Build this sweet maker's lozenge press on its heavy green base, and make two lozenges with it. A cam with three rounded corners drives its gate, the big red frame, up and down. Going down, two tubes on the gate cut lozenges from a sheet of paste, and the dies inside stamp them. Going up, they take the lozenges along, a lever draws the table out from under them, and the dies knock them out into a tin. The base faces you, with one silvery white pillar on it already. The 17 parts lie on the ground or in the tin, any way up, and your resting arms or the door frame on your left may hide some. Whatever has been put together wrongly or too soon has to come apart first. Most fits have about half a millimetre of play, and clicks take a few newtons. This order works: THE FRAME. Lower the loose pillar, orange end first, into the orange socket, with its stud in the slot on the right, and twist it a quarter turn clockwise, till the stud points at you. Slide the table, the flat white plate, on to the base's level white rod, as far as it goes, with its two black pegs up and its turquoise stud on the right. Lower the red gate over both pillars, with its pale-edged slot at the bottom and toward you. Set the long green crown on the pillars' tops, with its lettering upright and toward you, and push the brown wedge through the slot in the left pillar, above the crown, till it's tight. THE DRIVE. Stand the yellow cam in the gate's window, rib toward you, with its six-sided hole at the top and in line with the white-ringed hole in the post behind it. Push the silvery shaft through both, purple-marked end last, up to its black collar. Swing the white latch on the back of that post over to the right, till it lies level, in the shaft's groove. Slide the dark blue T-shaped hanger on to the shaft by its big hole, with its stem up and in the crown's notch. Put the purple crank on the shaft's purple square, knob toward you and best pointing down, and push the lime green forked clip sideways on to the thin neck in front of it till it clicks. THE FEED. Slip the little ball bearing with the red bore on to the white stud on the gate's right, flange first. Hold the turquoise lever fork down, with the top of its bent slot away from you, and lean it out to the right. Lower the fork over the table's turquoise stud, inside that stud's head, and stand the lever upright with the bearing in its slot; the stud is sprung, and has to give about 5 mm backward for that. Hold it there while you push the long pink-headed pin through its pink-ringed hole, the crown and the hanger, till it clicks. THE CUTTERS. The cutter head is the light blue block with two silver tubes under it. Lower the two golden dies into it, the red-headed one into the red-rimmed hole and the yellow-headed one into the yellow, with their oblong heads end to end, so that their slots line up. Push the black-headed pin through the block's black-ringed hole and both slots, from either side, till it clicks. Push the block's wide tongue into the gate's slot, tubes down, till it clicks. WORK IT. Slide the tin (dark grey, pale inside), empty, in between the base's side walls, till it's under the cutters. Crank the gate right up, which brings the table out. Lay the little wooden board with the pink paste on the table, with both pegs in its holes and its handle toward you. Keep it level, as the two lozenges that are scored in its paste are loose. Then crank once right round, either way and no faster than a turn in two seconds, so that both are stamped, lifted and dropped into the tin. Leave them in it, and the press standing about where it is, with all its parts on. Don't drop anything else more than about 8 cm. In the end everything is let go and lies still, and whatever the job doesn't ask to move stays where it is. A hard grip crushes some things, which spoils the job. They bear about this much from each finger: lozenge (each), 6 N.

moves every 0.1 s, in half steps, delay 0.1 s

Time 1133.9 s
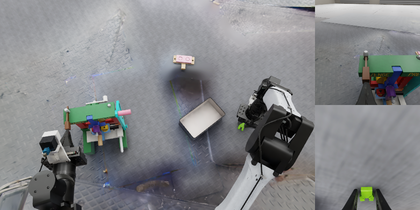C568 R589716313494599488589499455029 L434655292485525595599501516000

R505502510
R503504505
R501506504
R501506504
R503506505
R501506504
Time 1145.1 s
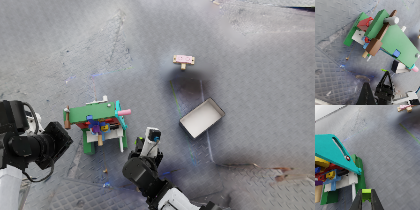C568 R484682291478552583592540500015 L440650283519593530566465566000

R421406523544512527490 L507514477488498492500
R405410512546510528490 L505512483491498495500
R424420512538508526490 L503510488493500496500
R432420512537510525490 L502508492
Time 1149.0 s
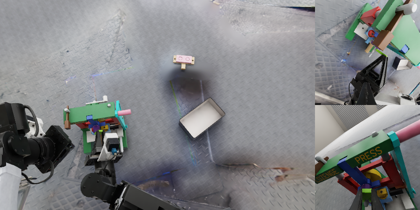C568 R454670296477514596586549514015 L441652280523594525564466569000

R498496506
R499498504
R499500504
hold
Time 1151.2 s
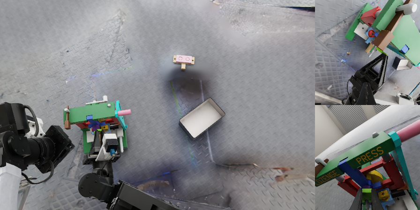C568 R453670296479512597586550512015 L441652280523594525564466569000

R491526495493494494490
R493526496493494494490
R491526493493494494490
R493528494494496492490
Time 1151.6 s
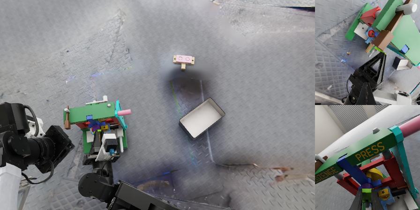C568 R453671296479512597586550513015 L441652280523594525564466569000

R493528494492496491490
R493528494492494491490
R491530493492494491490
R491530493492494491490
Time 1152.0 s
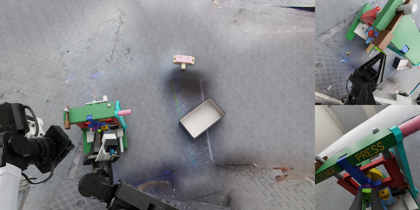C568 R453671296479512597586550512015 L441652280523594525564466569000

R493528494492494491490
R493528494492494491490
R493528494492494491490
R493528494492494491490
R493528494493494490490
R493528494493494490490
R493528494493494490490
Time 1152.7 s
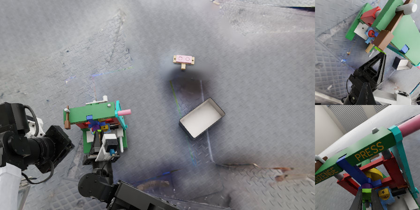C568 R453671296479512597585550512015 L441652280523594525564466569000

R493528494493494490490
R491528493493494490490
R493528494493494490490
R493528494493494490490
R493528494493494490490
R491530493493492490490
R491532493491492487490
R490534491491492487490
R490536491492492485490
R488534490491492487490
R488536490491490487490
R488536490491490487490
R488538490491490487490
R488536490491490487490
R488536490491490487490
R488536490491490487490
R488536490491490487490
R488536490491490487490
R488538490491490487490
R488538490491490487490
R488536490491490487490
R488536490490490485490
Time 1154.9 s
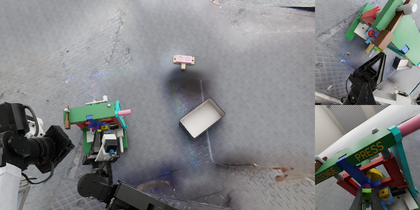C568 R453671296480512597586550511015 L441652280523594525564466569000

R488536490490490485490
R488536490490490485490
R488536490489488487490
R488538490489488487490
R495520495493492490490
R500504500496494493490
R500504500496494493490
R501504498496494493490
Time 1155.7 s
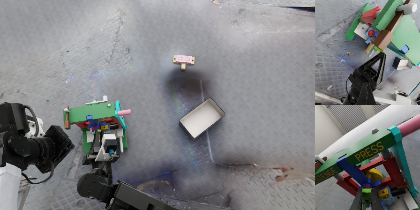C568 R453671296480512597586550511015 L441652280523594525564466569000

R501506498496494493490
R501504498496494493490
R501504498495494495490
R502502499495494495490
R502502499495494495490
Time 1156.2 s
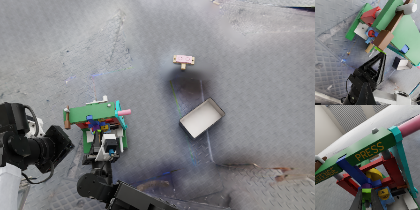C568 R453671296480512597586550511015 L441652280523594525564466569000

R502502499495494495490
R502504499495496495490
R502504499497496495490
R502504499497496497490
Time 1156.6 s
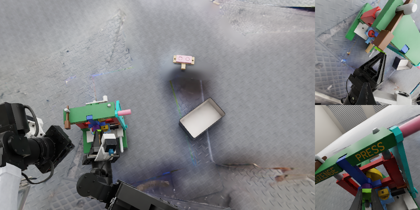C568 R453671296480513597586549511015 L441652280523594525564466569000

R502502499497496497490
R503502497497496497490
R503504497
R503504497
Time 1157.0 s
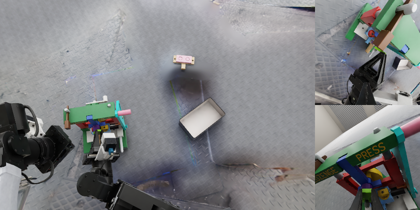C568 R452671296479514597587548512015 L441652280523594525564466569000

R503504497
R503502497
hold
hold
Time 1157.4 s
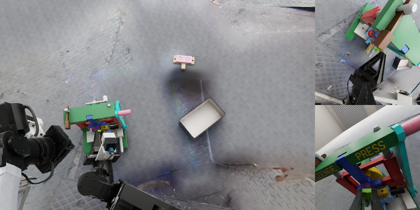C568 R452672296477515596587548513015 L441652280523594525564466569000

R502496499
R502494499
R504494499
R504494501502502501518
R503496503502502501518
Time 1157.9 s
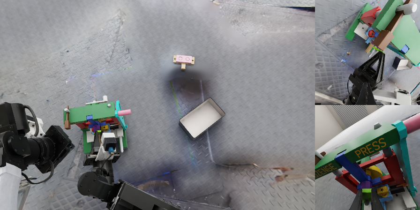C568 R452672296477516596587547513016 L441652280523594525564466569000

R503496503502502501515
R497492503
R495490503
R495490503
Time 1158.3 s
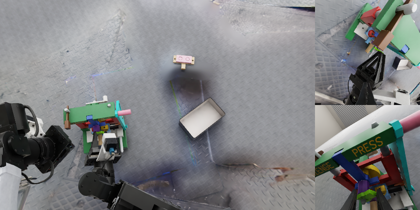C568 R453673296478516596588546513032 L441652280523594525564466569000

R495490503
R496490501
R495490503
R495490503
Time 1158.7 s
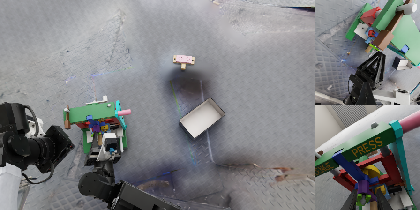C568 R453673296478516596588546513032 L441652280523594525564466569000

R495492503
R496494501
R496494501
R496496501
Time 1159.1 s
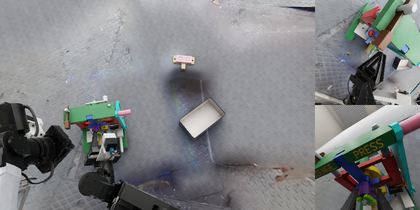C568 R453672296478515596587547513032 L441652280523594525564466569000

hold
hold
hold
hold
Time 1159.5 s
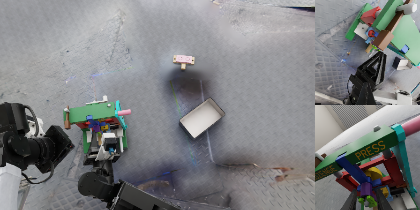C568 R453672296478515596587548513032 L441652280523594525564466569000

R505502481 L499470504512502508500
R509500463 L498440508524504517500
R510500465 L498440508523504515500
R513496456498498501500 L498420508532504519500
R515486454 L499410512535506523500
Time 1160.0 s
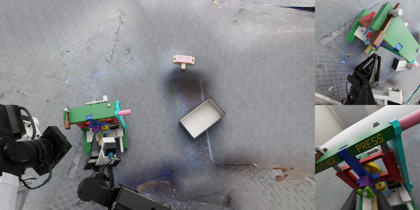C568 R453673292477515596588545513032 L440647280518593531566465567000

R515488461 L498424514531506521500
R535498493489508503500 L499414512533506522500
R561514526477518500500 L497410512537506523500
R565518533476518497500 L497414512536504521500
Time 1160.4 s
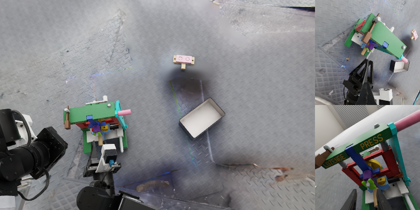C568 R454671288478516596587547512032 L441638279512590541570463561000

R577526537472520496500 L498402508539504524500
R579540529466518495500 L500398506539504524500
R573542523468516495500 L500404506537504523500
R577540520466516496500 L499402504538504521500
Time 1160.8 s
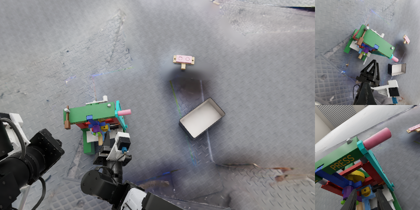C568 R466671296490526596588548496032 L441628278505585553574461555000

R580542517464516496500 L498402499538504521500
R575538513466514496500 L500410500534504520500
R578538512465516498500 L499428504529504516500
R578540510465516498500 L499448510521502512500
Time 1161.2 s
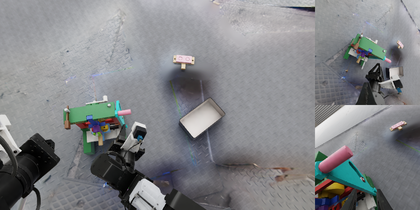C568 R478674301501539592587545480032 L442618276500578562577461550000

R570536510467516499500 L496462513516502509500
R572532510466518501500 L498468516515502506500
R571530512466518503500 L498468516515502506500
R562526507470516502500 L498468516515502506500
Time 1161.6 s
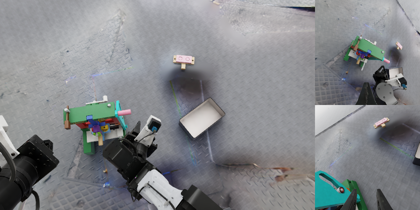C568 R491679305512553584584539463032 L442616276498577564578461548000

R566530509468518501500 L499470512513502506500
R566534509464518502500 L500476508509502505500
R556530508470516502500 L499486504505500504500
R560538507466520501500 L500494500
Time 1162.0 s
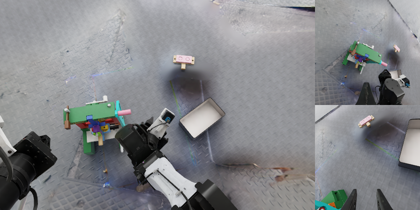C568 R501681309520562576580535451032 L441613278497573568580460546000

R563550505461520499500
R549546502465516500500
R552546500465518500500
R547546497465518500500
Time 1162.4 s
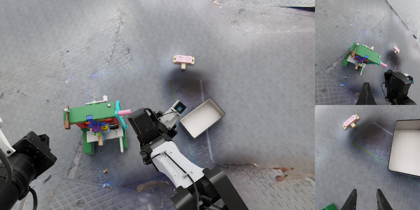C568 R510685313528570565574528438032 L441612278496573569580461546000

R545546502465518500500
R546546501467520499500
R541542495469518499500
R534540491469516499500
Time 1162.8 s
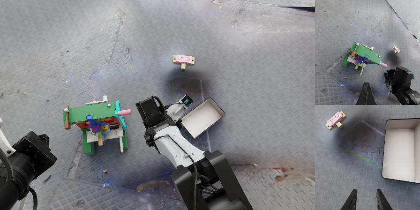C568 R516689317534577554568520429032 L441612278496573569580461546000

R531536492471514500500
R531534492473514501500
R523530484477512500500
R521528483477512500500
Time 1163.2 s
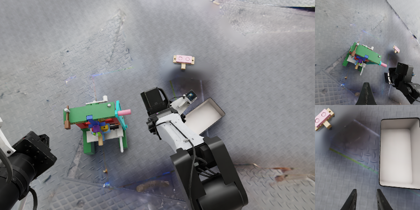C568 R520692320537582545563513424032 L441612278496573569580461546000

R520526483479512500500
R520526487479512500500
R518524482481510501500
R516524482481510501500
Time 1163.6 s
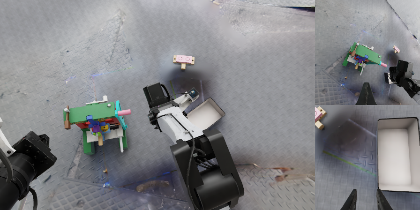C568 R522694322539584539560509421032 L441612278496573569580461546000

R516522482481510501500
R518524487481510501500
R519524485481510501500
R516522480483508501500
